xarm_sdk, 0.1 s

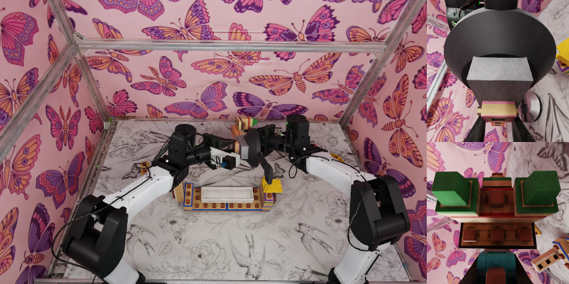R 465 -58 218, 52 80 -30, -48 -2 -88, 31. L 381 3 262, 44 -87 -21, -48 -3 -88, 30. Camera -116 71 879, 64 -1 -77, 0 -100 1
right.set_servo_cartesian([464.8, -57.8, 218.2, -109.0, 21.7, -40.4])
right.set_gripper_position(281)
left.set_servo_cartesian([380.8, 3.1, 262.5, -103.7, -25.5, -147.5])
left.set_gripper_position(272)

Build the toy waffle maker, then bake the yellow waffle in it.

right.set_servo_cartesian([449.9, -34.2, 223.0, -107.6, 23.3, -35.4])
right.set_gripper_position(146)
left.set_servo_cartesian([359.2, -14.1, 276.3, -103.7, -24.6, -155.8])
left.set_gripper_position(149)
